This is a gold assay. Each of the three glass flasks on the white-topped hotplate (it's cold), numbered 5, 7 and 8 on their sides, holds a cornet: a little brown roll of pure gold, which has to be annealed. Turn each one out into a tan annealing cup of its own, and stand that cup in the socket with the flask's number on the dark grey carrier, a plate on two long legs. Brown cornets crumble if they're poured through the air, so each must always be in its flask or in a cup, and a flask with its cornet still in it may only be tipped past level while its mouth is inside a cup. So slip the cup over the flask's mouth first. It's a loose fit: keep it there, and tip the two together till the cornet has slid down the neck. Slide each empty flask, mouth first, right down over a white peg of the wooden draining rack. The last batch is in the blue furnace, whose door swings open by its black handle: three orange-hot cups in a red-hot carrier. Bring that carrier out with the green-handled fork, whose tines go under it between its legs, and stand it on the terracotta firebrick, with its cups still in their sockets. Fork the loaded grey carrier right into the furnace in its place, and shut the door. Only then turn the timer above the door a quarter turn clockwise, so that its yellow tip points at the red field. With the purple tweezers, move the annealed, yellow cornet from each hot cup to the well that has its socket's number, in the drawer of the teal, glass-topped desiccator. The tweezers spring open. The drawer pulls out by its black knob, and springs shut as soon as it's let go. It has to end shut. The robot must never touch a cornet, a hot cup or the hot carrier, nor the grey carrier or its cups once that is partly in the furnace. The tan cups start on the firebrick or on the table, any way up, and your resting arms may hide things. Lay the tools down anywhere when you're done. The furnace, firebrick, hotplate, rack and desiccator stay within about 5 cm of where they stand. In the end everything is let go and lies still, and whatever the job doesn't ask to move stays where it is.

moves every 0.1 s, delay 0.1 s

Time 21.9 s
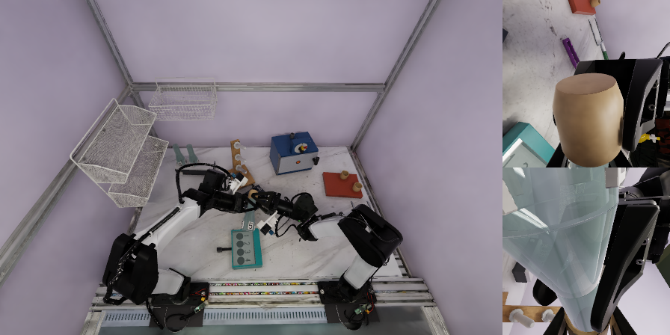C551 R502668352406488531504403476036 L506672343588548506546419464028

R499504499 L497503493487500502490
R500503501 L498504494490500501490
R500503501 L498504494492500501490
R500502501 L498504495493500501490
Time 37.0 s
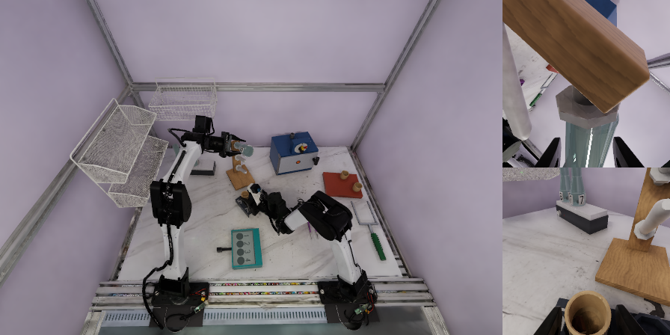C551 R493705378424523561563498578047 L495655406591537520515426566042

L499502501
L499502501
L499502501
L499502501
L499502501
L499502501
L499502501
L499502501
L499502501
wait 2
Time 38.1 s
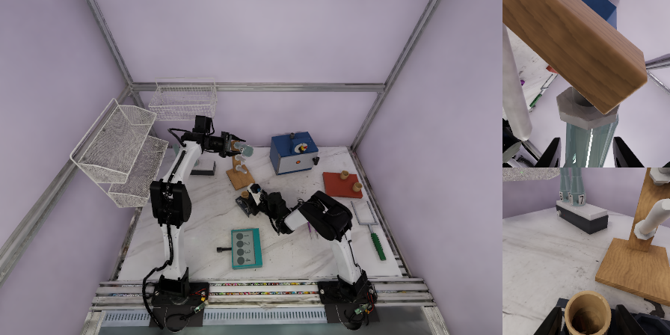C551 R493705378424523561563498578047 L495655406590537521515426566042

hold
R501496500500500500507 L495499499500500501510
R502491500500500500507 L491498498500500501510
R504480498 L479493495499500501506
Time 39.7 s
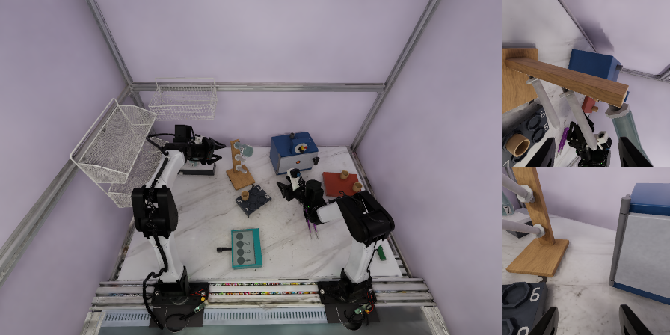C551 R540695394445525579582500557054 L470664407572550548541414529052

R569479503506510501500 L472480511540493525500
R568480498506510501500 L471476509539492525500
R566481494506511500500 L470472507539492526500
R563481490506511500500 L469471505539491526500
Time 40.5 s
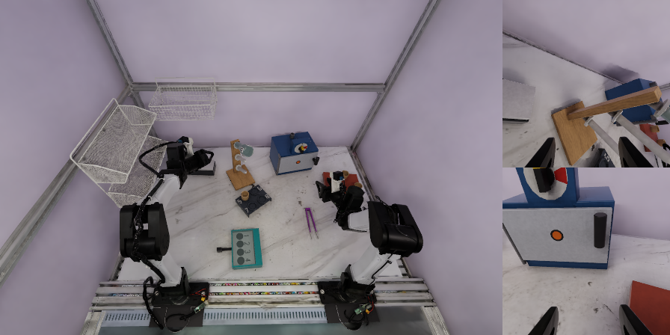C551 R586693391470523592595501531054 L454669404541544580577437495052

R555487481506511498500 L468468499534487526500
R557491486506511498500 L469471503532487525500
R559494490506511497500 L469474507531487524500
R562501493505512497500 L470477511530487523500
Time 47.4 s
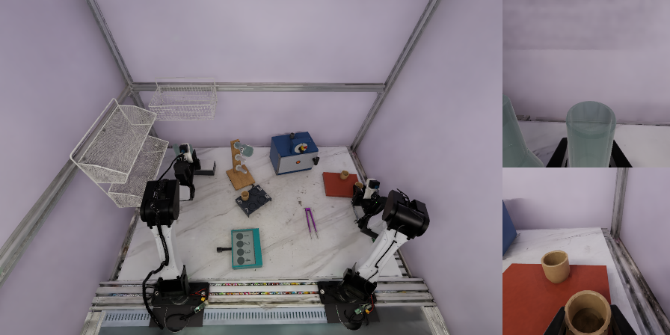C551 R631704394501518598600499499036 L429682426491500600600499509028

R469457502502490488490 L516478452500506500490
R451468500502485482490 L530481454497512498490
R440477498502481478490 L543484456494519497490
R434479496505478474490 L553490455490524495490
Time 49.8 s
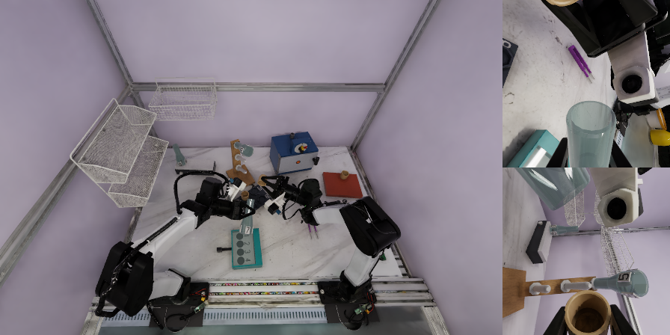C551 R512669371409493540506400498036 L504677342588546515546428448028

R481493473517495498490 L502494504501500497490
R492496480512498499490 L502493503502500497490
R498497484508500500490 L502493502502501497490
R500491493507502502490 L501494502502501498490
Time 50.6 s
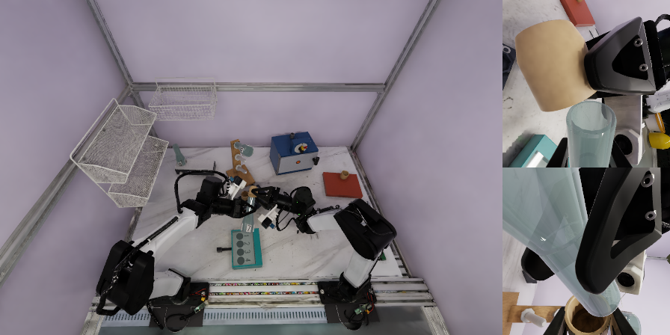C551 R503671358405493529503401484036 L505676343588544516546427449028

R502487501506502502490 L501498499
R502490501505501502490
R501494501503501501490
R500497501
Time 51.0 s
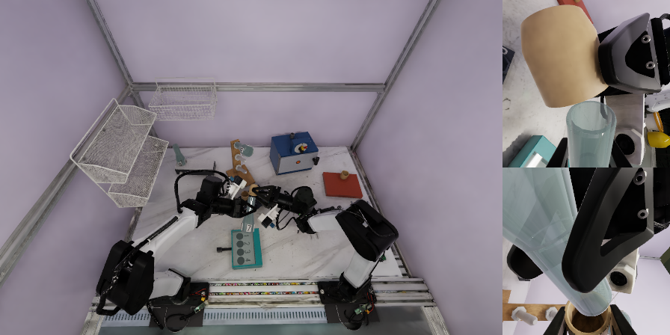C551 R503669358405490530504402480036 L506675343589543515544427448028

R500498501
hold
hold
hold
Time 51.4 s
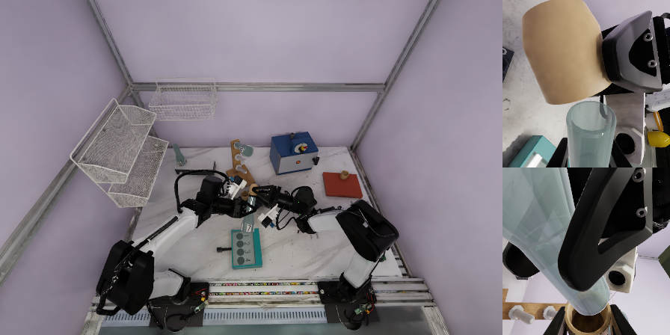C551 R503668358405489530504402478036 L506675343589543515544427448028

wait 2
R500501499
R500501499
R499502496 L500501500500499500490
R499503493 L500502500
R498504490500499500490 L500503500501499499490
R499505489 L500504500
R499504491 L499506499
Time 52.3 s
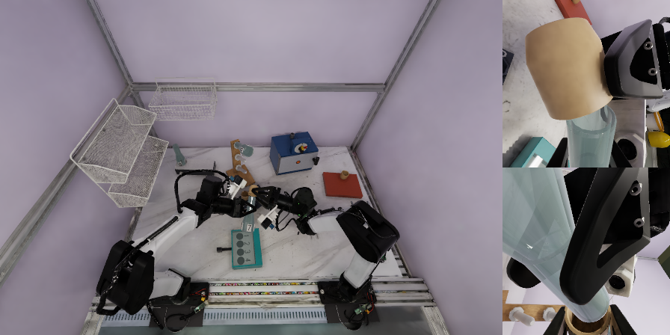C551 R503668357405489530504402479036 L506674344589543515544427447028

R500503492 L499510498
R500502493 L498511498
R500501492 L498511498
R500502492 L498510498
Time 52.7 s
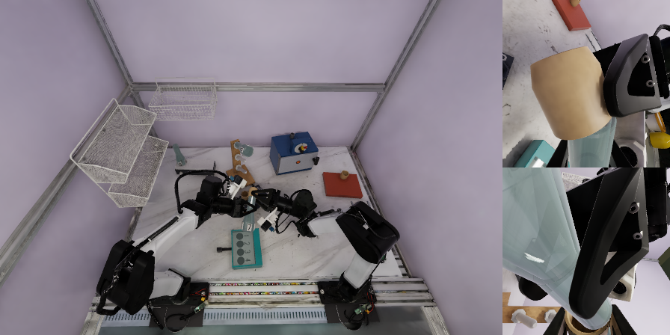C551 R502669355405489530504402479036 L506674344589542516543428446028

R499503490 L499509498
R499504490 L498508498497499501490
R499504491 L498507497496499501490
R499503492 L498505497491499502490
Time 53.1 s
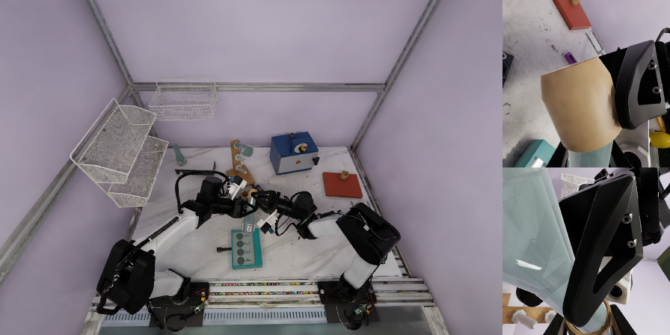C551 R502669353405489531504402478036 L506675344590542516543428446028

R499502492 L498503497487499503490
R499501491 L498500496482499504490
R499500492 L498497495480499504490
R499499491502497500490 L497495494479499504490
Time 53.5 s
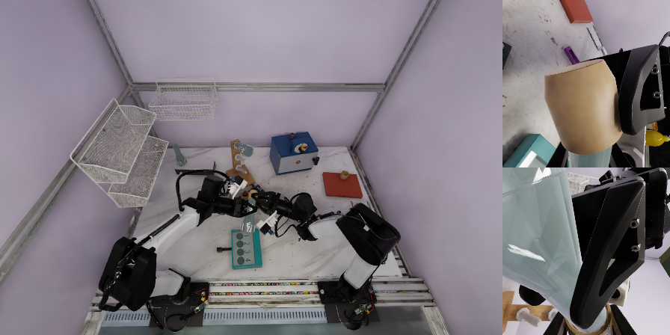C551 R502670353406490532503402479036 L506676343589544512544424452028

R498500492501497500490 L496495492478499504490
R498500492501497500490 L496497493482499504490
R498501493 L496498492484500503490
R499502493 L497498491485500503490
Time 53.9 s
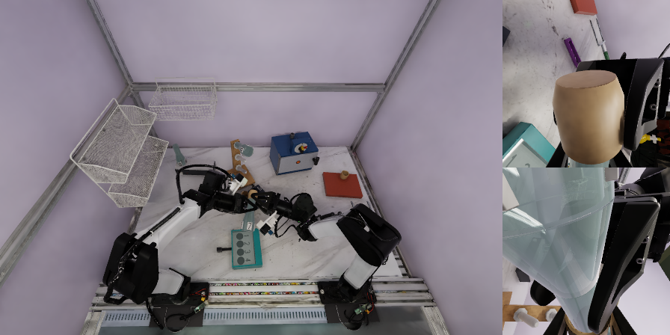C551 R502670352406489532504402478036 L506673343588548506546419464028

R500501495 L497498492488500502490
R500500496 L498498493491500502490
R500500498 L498499494493500501490
L498499495495500501490
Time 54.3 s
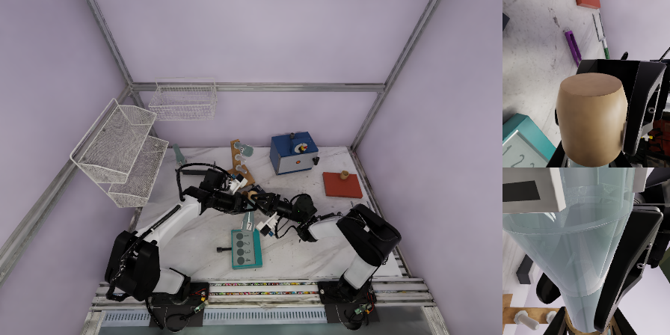C551 R502670351405489531504402478036 L506673342587549502548417471028

L498499496495500501490
L498499496495500501490
L498499497496500501490
L499500497
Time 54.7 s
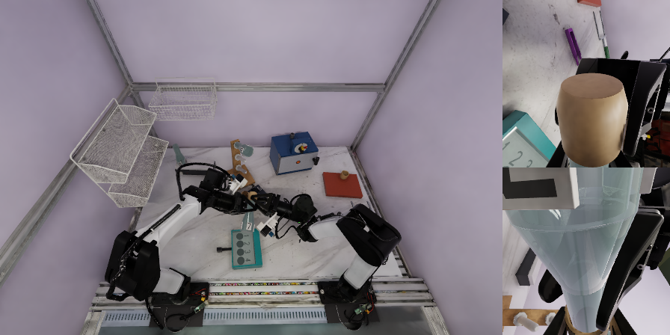C551 R502670351405489530504403478036 L506673342587550501548417473028

L499500498
hold
hold
hold
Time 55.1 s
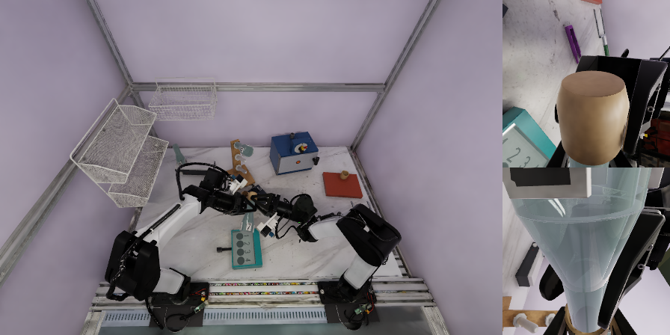C551 R502670350405489529504403478036 L505673341586550500548416475028

hold
R500500501498500500490 L500499500499499500490
R500500501496500501490 L500499500497499500490
R500500500493499502490 L500497500493498501490
R500500500489498504490 L500496499490498502490
R500500499485497505490 L500495499486498502490
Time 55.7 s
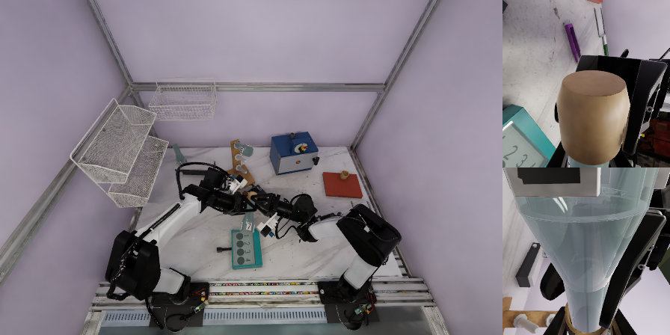C551 R502670350405489529505402480036 L505672341586550498549415479028

R500501499482496506490 L500495499485497502490
R499501498480496506490 L500495498482497502490
R499502498478495506490 L500495497481497503490
R499502498477495507490 L500494497479497503490
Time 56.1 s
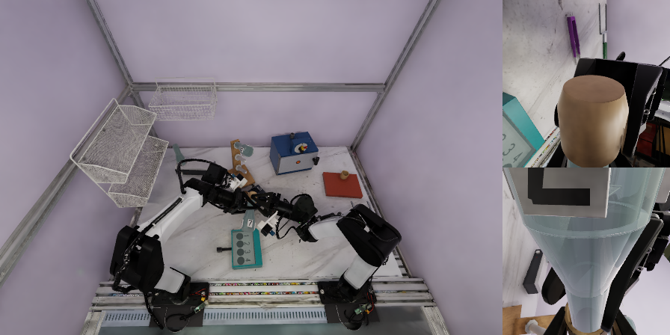C551 R502669350405488529510401494036 L506670341585552493551414492028

R499501498475495507490 L500494496477497503490
R499501497474495507490 L500493495476496502490
R499502498473495507490 L500493495475496502490
R499502498473495506490 L500493495474496501490
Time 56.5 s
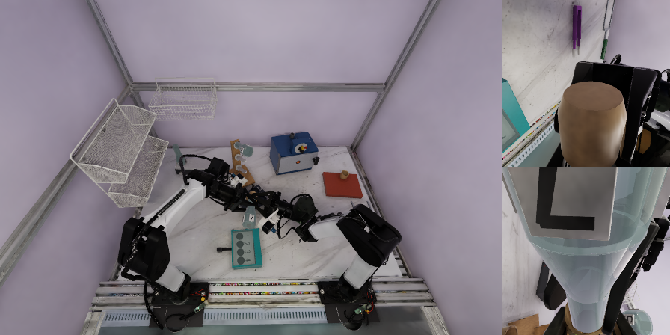C551 R502668350405488529517403514036 L506668342584552485553416512028

R499503499472495506490 L500493495474496502490
R499503499472495505490 L500493495474497501490
R499504499472495505490 L500493495473497501490
R498505500472496504490 L499493496474497501490
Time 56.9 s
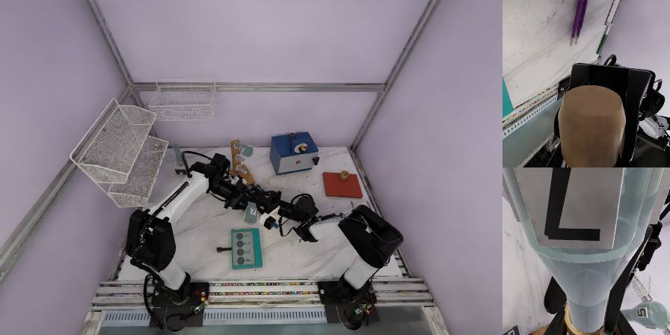C551 R502667349405487529522408533036 L507665342584549479554421529028

R498505500473496504490 L499494497475497501490
R498505501474497503490 L499494497476497500490
R498504501475497503490 L499494498477496500490
R498505501477497502490 L499494498479496500490
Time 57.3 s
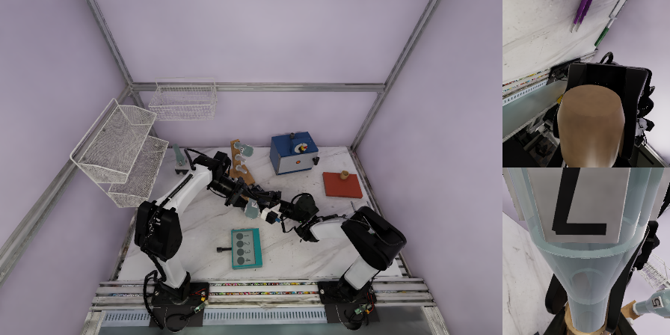C551 R502666349405489529526419552036 L507663343585544470553430548028

R498504502478498501490 L499494499480497500490
R498504502482498501490 L499495499484497500490
R497505502484498500490 L498496500486498500490
R497505502488498500490 L497497498490498500490
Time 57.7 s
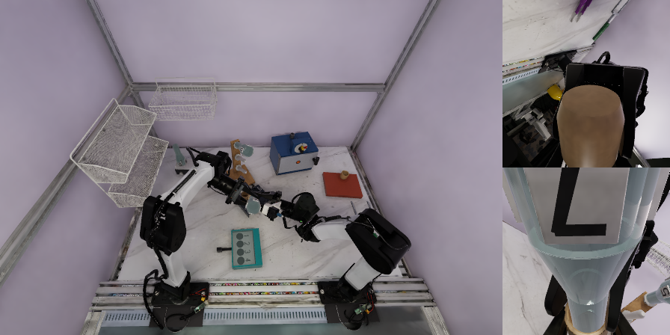C551 R503665349405491530528430566036 L508662343585539466552439560028

R497506502491498499490 L498498498492498500490
R497506502493499499490 L498499497494499499490
R497506502494499498490 L498499498495499499490
R497506501494499498490 L497499498495499499490
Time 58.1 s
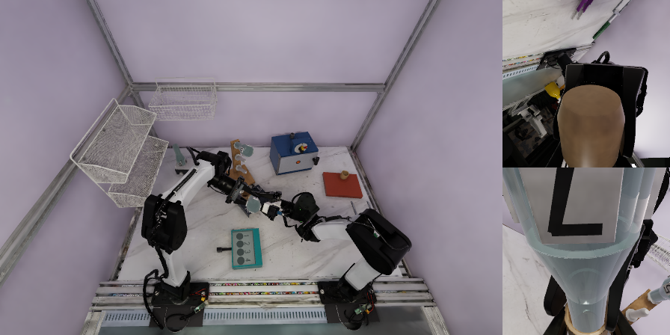C551 R502665349405492530528433569036 L508662344585538465552442562028

R498506502495499498490 L498499497496499499490
R498506501496499498490 L499499497497500500490
R499506501497499499490 L500500497
R499505500 L500500497
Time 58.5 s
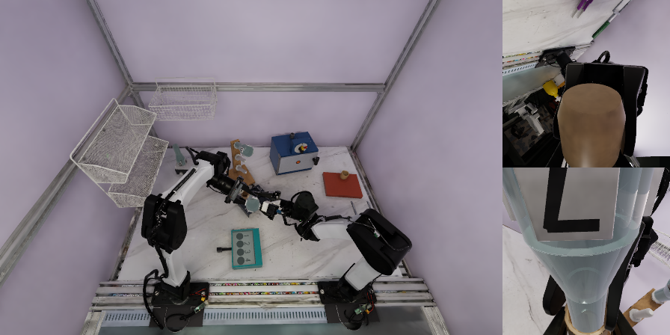C551 R502665349405493530527435571036 L507661344586537465551443565028

R500504500
R500503501
R500503501
R500503501
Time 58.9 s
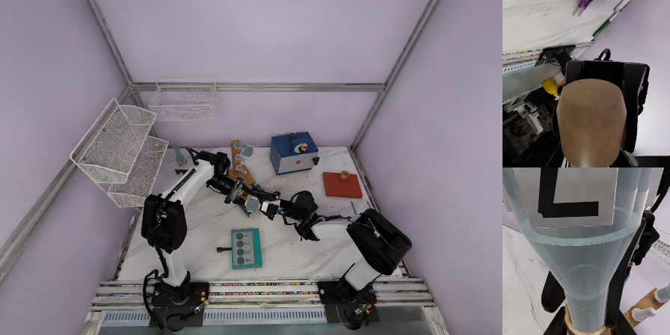C551 R502666349405494529526436573036 L507661343586537464551444565028

R500503501
R500502501
R500502501
hold
hold
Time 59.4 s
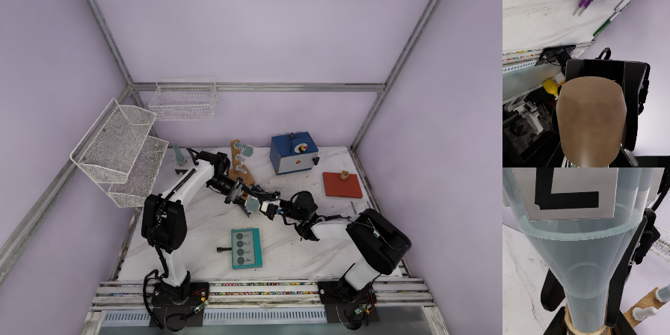C551 R502666349405495529526437573036 L507661343586536464551444565028

hold
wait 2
R500501501 L501499500
R500502502 L501498499
R500504504 L501495497
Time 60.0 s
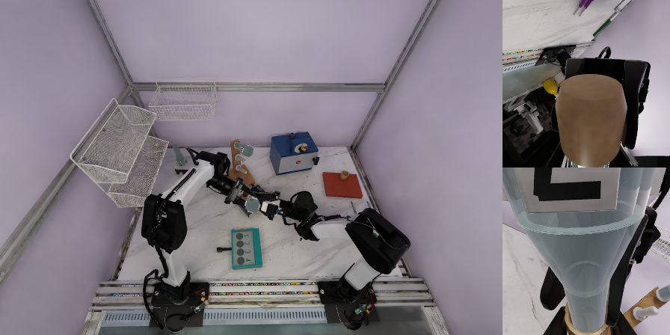C551 R501667350405495529526437573036 L507661343586536464551444566028

R500506506 L501492494
R500507507 L500489492
R500507507 L500486489
R503509508498502502490 L500484491501498499490
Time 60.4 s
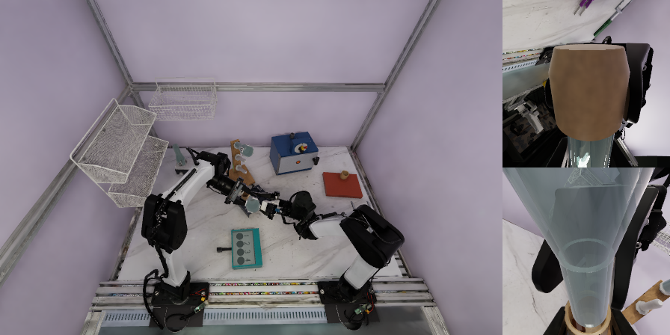C551 R502670352405496530526437574036 L507661343586536464551445566028

R506506509496505504490 L500482494502497499490
R510510512489509506490 L500484504503495498490
R514517513483513506490 L500487513504494498490
R513521515478517506490 L500489520505492498490
